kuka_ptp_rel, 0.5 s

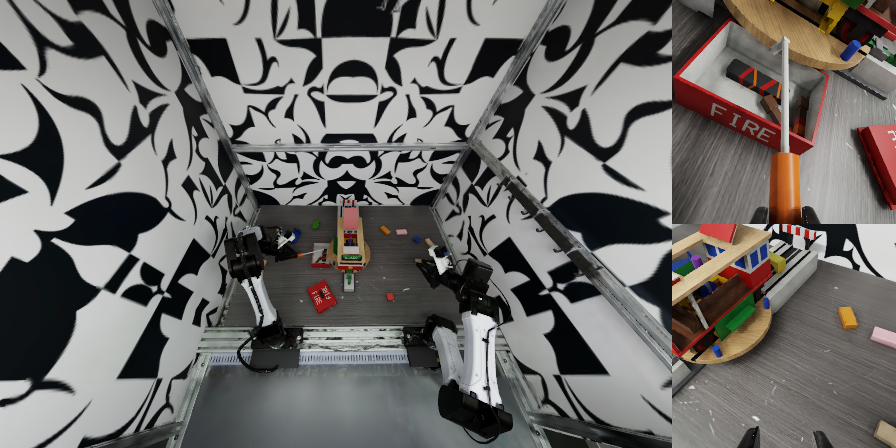R joints -22 33 40 -47 -47 -31, 214 -260 240, 75 47 -45, 53 -85 0, 25. L joints 18 124 83 -75 55 94, 344 269 83, 1 -86 -50, -89 -24 39, 15. Camera -116 79 904, 62 -1 -78, -1 -100 1

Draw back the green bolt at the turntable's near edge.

R: GRIP(24.8)
L: PTP_REL {A1 0.02, A2 0.06, A3 -0.05, A4 0.10, A5 0.04, A6 0.03}
L: GRIP(0.0)
